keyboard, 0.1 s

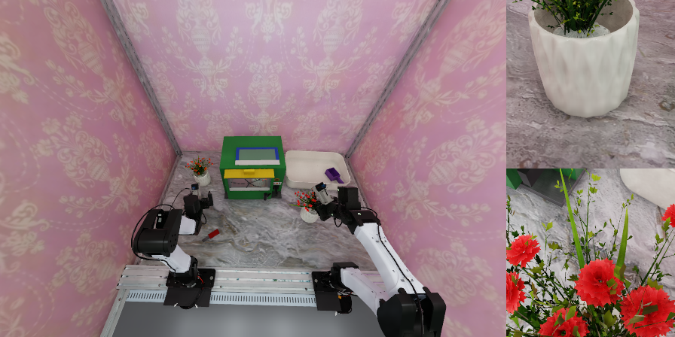R 283 723 369, -34 74 58, 87 2 50, 19. L -284 823 485, -12 40 91, 99 1 12, 92. Camera 889, 0 78 63, 100 0 0

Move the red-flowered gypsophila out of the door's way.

R> d8 f1 w4 e1 x15
